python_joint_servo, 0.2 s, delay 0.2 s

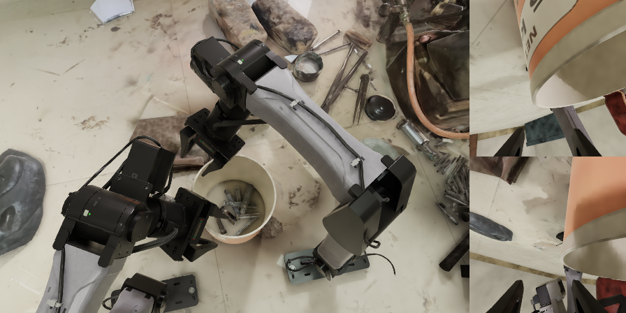R joints 29 102 103 -87 -38 78, 238 48 235, -27 57 -78, -77 -61 -18, 51. L joints -30 62 69 -85 39 -84, 102 33 239, -17 -62 -77, 79 -55 26, 50. Camera 41 11 787, 33 -7 -94, -20 -98 0
right.servo_j([0.514, 1.778, 1.791, -1.515, -0.667, 1.370])
right.gripper.move(0.051)
left.servo_j([-0.525, 1.077, 1.198, -1.475, 0.682, -1.466])
left.gripper.move(0.050)

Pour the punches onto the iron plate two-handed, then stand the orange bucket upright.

right.servo_j([0.516, 1.784, 1.801, -1.546, -0.686, 1.374])
right.gripper.move(0.050)
left.servo_j([-0.528, 1.070, 1.192, -1.496, 0.693, -1.473])
